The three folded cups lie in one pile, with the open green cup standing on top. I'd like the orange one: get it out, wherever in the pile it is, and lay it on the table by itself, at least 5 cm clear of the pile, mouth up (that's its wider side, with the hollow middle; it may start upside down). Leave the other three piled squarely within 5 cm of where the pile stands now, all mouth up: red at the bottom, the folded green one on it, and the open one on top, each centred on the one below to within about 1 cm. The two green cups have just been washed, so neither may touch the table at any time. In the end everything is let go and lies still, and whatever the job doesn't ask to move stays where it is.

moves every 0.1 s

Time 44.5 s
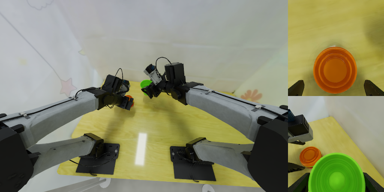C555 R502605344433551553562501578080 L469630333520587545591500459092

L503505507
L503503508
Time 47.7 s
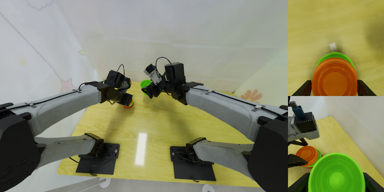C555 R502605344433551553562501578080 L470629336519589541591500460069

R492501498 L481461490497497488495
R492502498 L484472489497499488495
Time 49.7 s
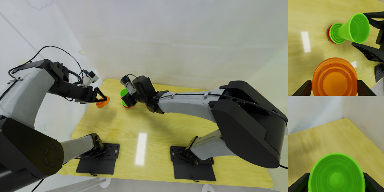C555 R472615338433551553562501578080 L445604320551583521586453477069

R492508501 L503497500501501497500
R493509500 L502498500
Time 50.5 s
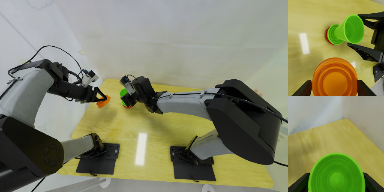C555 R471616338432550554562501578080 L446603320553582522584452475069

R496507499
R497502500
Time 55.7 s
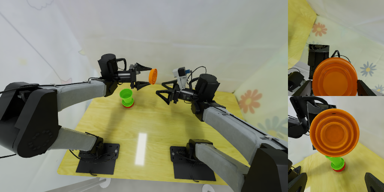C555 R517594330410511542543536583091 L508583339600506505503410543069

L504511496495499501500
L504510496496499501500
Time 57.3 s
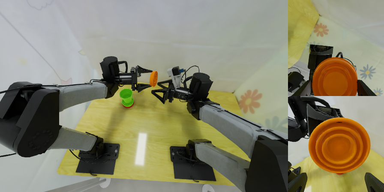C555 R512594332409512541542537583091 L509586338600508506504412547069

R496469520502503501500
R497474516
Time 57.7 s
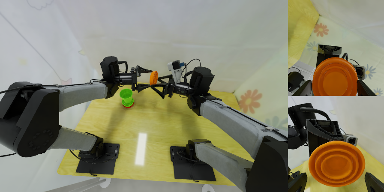C555 R511589335410511542543536582091 L509586338600508506504412547069

R497486508
R497488507
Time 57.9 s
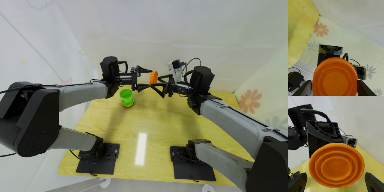C555 R511589335410511542543536582091 L509586338600508506504412547069

R497489507
R498488507
R497488507
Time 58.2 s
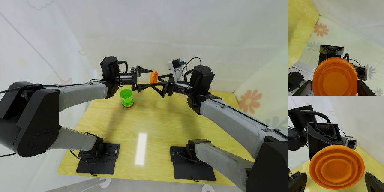C555 R511587336410511543543536583091 L509586338600508506504412547069

R498491506
R499496504
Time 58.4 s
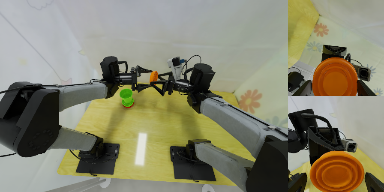C555 R511586337410510543543536583091 L509586338600508506504412547069

R500499502
hold
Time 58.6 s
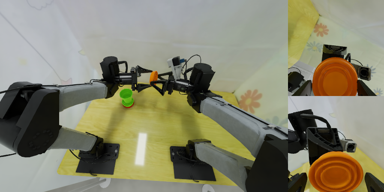C555 R511586337410510543544536583091 L509586338600508506504412547069

hold
hold
R500499500500499500495
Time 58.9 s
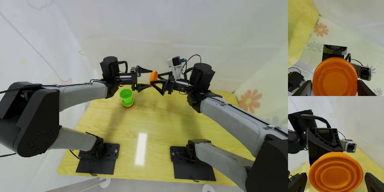C555 R511586337410510543544536583090 L509586338600508506504412547069

R499499499500499500495
R499500499500500500492
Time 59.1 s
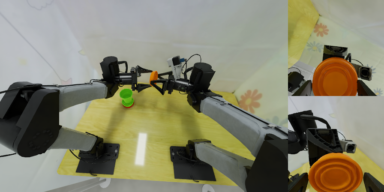C555 R511586337410510543544536583086 L509586338600508506504412547069

R500501499500500500492
R500501499500500500492
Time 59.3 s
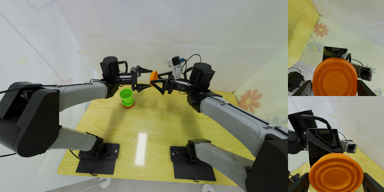C555 R511586337410510543543536583079 L509586338600508506504412547069

R500501499500500500492
R500501499500500500492
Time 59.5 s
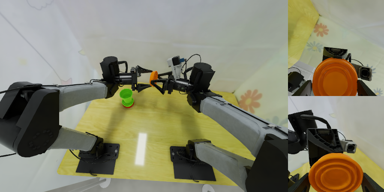C555 R511586337410510543543536583077 L509586338600508506504412547069

R500501499500500500492
R500501499500500500495
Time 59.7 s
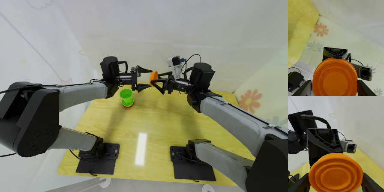C555 R511586337410510543543536583077 L509586338600508506504412547069

R500501499500500500495 L500500500500500500524
R500500499500500500506 L500499500500500499524
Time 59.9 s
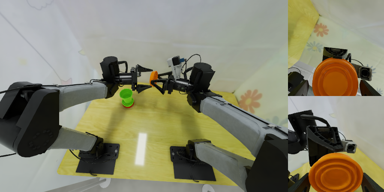C555 R511586337410510543543536583077 L509586338600507506504411546085

R500501499 L500499500500500499514
hold
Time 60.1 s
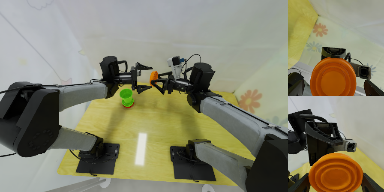C555 R511586337410510543543536583077 L509586338600507506503411545091

R505500497499500498500 L494503499
R509500496498500496500 L489502499
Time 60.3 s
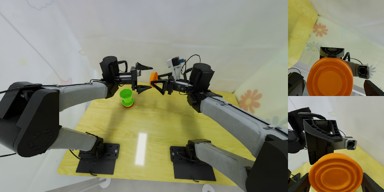C555 R511588336410513542544540581077 L509586338600507506504411546092

R515498494499500491500 L474501497
R519494494501499486500 L461497497
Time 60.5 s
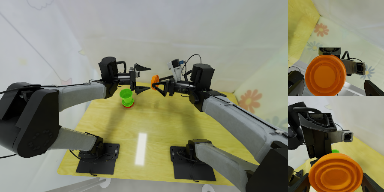C555 R513591335412523541547547575077 L506587339599508507504413549092

R514488497508497488500 L466495495
R508489501512496486500 L467493491504503499500
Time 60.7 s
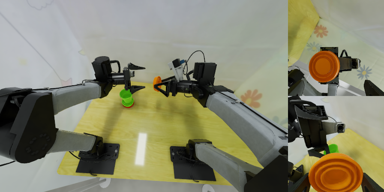C555 R515591333413529540549544575077 L500586339599508508503413550092

R505500501508496483500 L463495490504504499500
R505502504507497485500 L468494492506503499500
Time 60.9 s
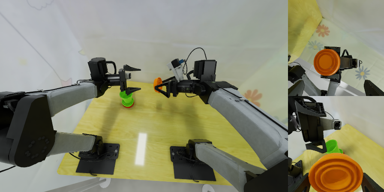C555 R516592332415536538551542575077 L494588338599510509503416555092

R503508509506498483500 L478489493510504498500
R500516507501498481500 L484485494511505498500
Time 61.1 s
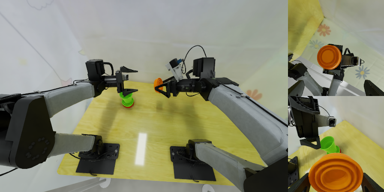C555 R516594332418543537554538575077 L491589337599510507504417556092

R499523507498498478500 L488483498511503498500
R500525509498498476500 L492482500514503497500
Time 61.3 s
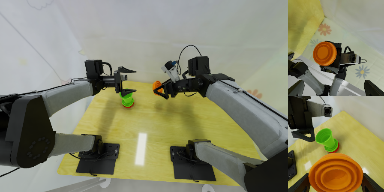C555 R516599332423554533557535575077 L490589336599510507505416554092

R501525510498498475500 L495483500512502497500
R502525509497499475500 L495485500508502498500
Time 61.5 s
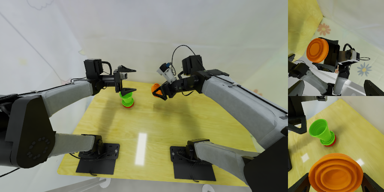C555 R515604332430565529559531574077 L490588337599509506504414551092

R502526509496499475500 L495488499505501498500
R502526509495500475500 L495488500506501498500
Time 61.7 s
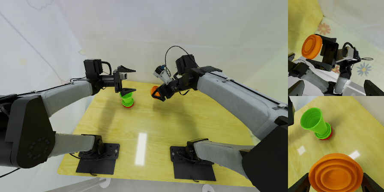C555 R515608332438575525562527574077 L489587336599508506504413549092

R503527510495500475500 L497488500506501498500
R503527509495500475500 L498493499
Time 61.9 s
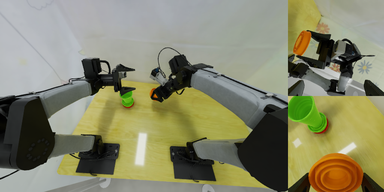C555 R514613332448583521564522574077 L489586336600507506504412546092

R503527509494501475500 L499496500
R503526509494501476500 L500498501
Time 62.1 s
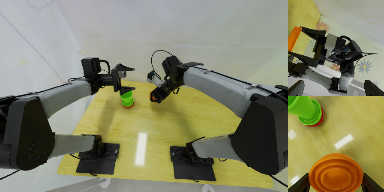C555 R514618332459590516565517574077 L489585336600506505503411546092

R504528509494502476500
R504529509494502476500
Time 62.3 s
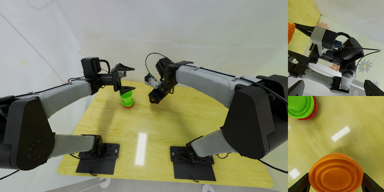C555 R514623332471595511567512573077 L489585336600506505503411545092

R503531508494502479500
R503529508496502482500
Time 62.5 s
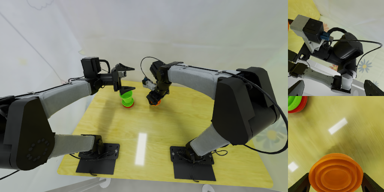C555 R514629333482598507568508573077 L489585336600506505503411546092

R504524507497502486500
R503515506499502491500
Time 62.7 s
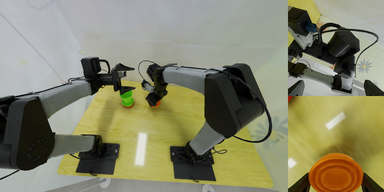C555 R514633333488599504568505573077 L489585336600506505503411546092

R502512506500502494500
R501511505500501496500
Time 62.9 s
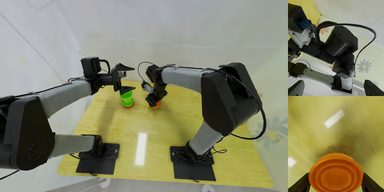C555 R515634333491600504569503572077 L489585336600506505503411546092

R499512505500501497500
R499512504499500497500
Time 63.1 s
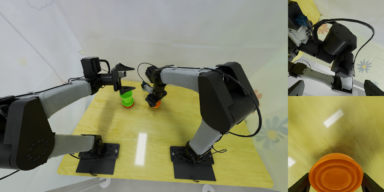C555 R515636333492600504569502572077 L489585336600506505503411546092

R500512502
R500511502
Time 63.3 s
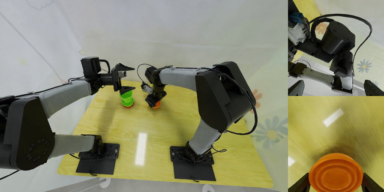C555 R515637334493600504569502572077 L489585336600506505503411546092

R500511502
R501513500499500498500
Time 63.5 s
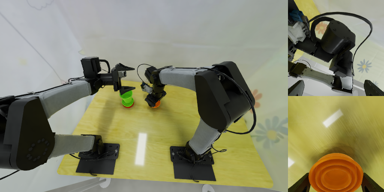C555 R514637334493600505569501572077 L489585336600506505503411546092

R501513498498500498500
R502512496497500497500
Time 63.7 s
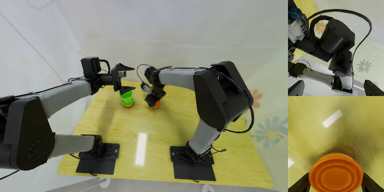C555 R514638335493600505569501573077 L489585336600506505503411546092

R503510496497501498500
R503509496498501498500
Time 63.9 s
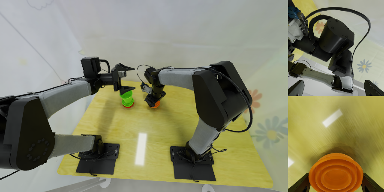C555 R514639335494600505569501572077 L489585336600506505503411546092

R503508496
R503508496
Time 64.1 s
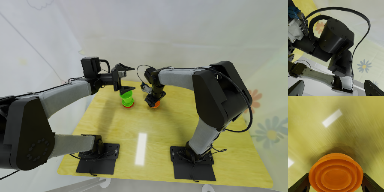C555 R514639335494600505569501572077 L489585336600506506503411546092

R502508496
R502506497
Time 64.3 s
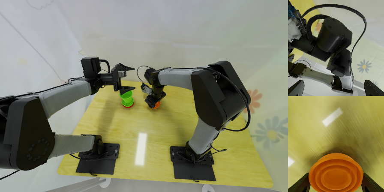C555 R515640334495600504569501572077 L489585337600506506503411546092

R501503498
hold
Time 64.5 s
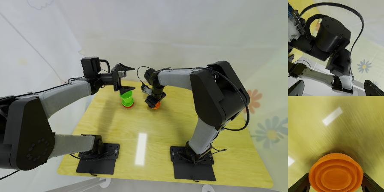C555 R515641334495600503569501572077 L489585337600506506503411546092

hold
hold
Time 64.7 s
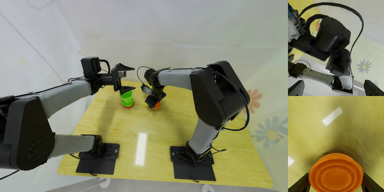C555 R515641334495600503570501572077 L489585337600506506503411546092

R500500500500500500515
R500499500500500500515
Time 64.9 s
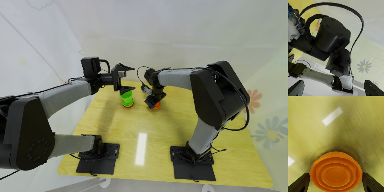C555 R515641334495600503570501572082 L489585337600506506503411546092

R500500500500500500509
hold
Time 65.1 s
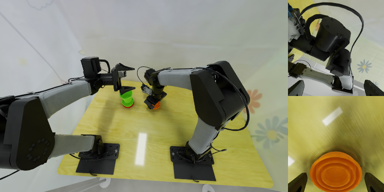C555 R515641334495600503570501572091 L489585337600506506503411546092

R500495500
R500490500
R500478500
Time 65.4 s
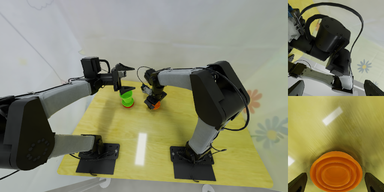C555 R515641333496600502570501572091 L489585337600506506503411546092

R499465502
R495453509504500503500
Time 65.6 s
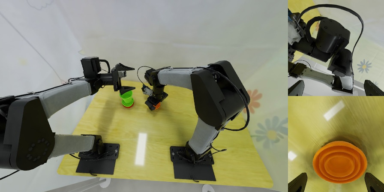C555 R517639330499600497570503572091 L489585337600506506503411546092

R493445514507500504500
R493451513507500504500
